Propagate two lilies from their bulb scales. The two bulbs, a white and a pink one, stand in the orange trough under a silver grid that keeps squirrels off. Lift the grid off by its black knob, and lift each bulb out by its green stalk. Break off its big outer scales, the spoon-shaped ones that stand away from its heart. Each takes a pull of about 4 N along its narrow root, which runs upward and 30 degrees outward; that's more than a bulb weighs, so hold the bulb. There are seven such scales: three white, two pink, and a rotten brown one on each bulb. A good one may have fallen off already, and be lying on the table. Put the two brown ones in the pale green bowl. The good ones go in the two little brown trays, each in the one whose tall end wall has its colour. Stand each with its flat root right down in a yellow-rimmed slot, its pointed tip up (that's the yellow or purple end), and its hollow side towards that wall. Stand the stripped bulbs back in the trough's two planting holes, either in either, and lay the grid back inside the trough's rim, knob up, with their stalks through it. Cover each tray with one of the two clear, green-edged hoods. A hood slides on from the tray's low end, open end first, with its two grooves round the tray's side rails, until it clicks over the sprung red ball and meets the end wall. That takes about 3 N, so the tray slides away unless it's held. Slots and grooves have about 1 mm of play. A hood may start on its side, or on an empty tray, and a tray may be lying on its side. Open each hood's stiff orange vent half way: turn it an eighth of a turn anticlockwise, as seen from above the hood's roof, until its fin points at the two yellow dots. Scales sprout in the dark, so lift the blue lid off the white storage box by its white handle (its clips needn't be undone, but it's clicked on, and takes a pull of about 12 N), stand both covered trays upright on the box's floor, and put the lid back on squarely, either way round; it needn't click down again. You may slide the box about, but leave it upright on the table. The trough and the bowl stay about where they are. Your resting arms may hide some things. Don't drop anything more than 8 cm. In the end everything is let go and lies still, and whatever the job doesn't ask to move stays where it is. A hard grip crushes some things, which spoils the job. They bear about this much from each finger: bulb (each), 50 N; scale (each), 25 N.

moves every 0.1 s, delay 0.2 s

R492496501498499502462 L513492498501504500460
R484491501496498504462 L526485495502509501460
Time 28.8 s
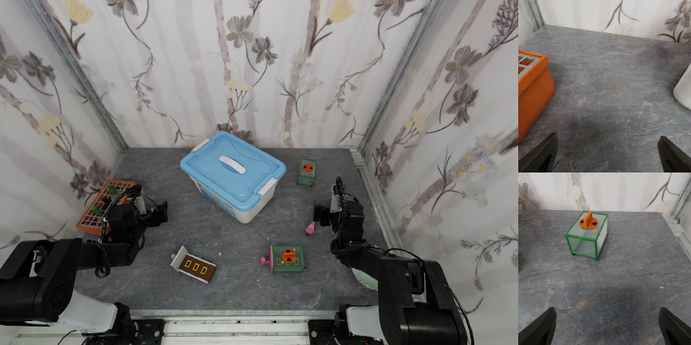C550 R565678363501543590600497501093 L403685361499545589599491506093

R483489502496498504481 L527483495503509501460
R479484503495499506500 L533481491503511501474
R477486500492500507500 L536486488502513501484
R473490497489499507500 L542488483500516502500
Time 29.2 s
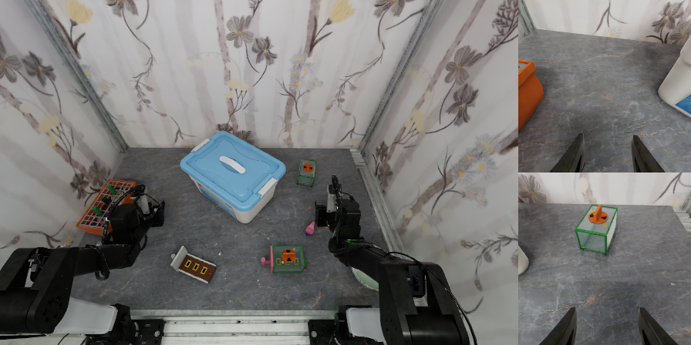C550 R560678363497548588600499504056 L408681360504543590600491500038

R482493496491500506500 L531491488500512501500
R483496492490501505500 L530492485500512502500
R480497488488502505500 L532493482500513502500
R472493486487500506500 L541491478500517502500
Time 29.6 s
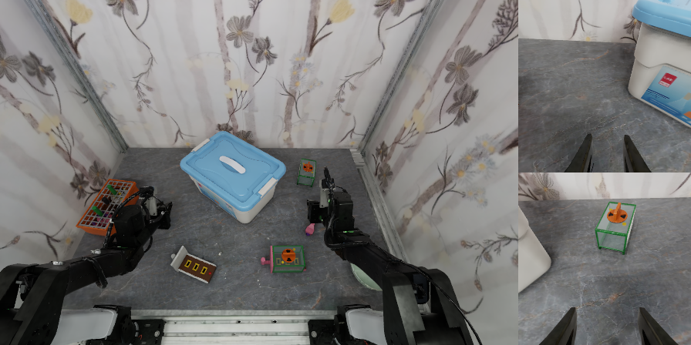C550 R552677362491556582600506507056 L419677357516542589599491487029

R479490490490501505500 L532490483501514502500
R482492486489502504500 L530492481501514502500
R481496481487503503500 L531494477500514502500
R475496477485502503500 L538492472501517502500
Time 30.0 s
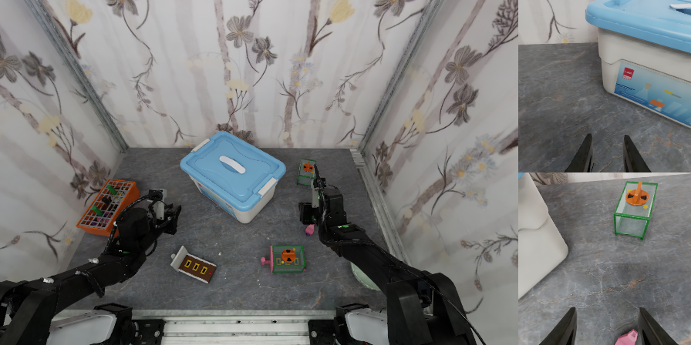C550 R545676358487564575599510508056 L429674353527541587596492474029

R482494483490502502500 L529493479501513501500
R485494479489503501500 L529495480501514501500
R485495474487503500500 L532499478500515502500
R480492471486503500500 L538497475501518502500
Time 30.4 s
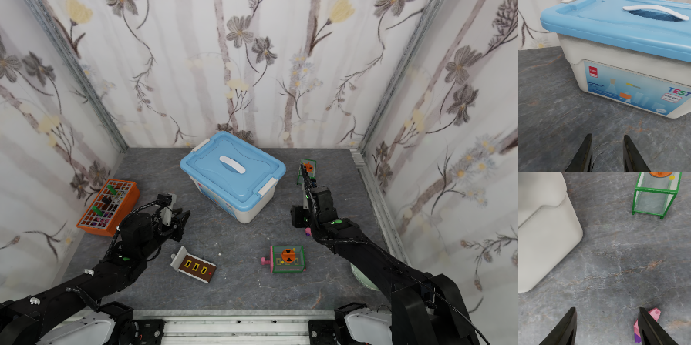C550 R537678351485575565599513508056 L440672347539540583591493460029

R481490467485503499500 L542497475502519501500
R485491462484504497500 L542499478503518501500
R488492459484504496500 L543501480503518501500
R493490457485504495500 L544503483504518501500
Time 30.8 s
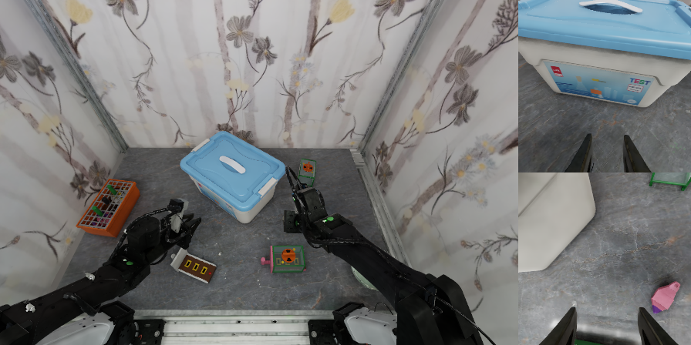C550 R529677343484583554599514508056 L451672341552541575584494446029

R498489457485505493500 L544501485505517500500
R501487457486505492500 L546497487507517498500
R504489468490505493500 L536491493507513497500
R507489471492505493500 L536488493508513495500
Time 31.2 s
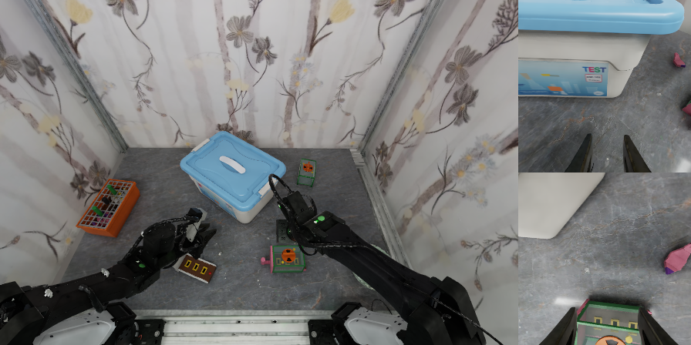C550 R524675329489591539599510506056 L465678333564546562572495430029

R509489473493505493500 L540486492509513494500
R507485472494504493500 L547489487509516494500
R507486479496503494500 L539487490508513495500
R508487483497503494500 L536486489509512494500
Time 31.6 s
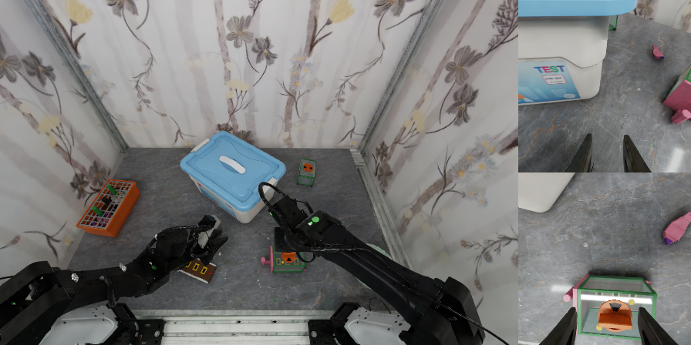C550 R524674321494595531600505504056 L474681330570545555564495423029

R509488486497503494500 L538487487509513494500
R508488487498502495500 L541493482508514494500
R507489490499502496500 L533492486507512495500
R507492493500502497500 L529489488507510494500
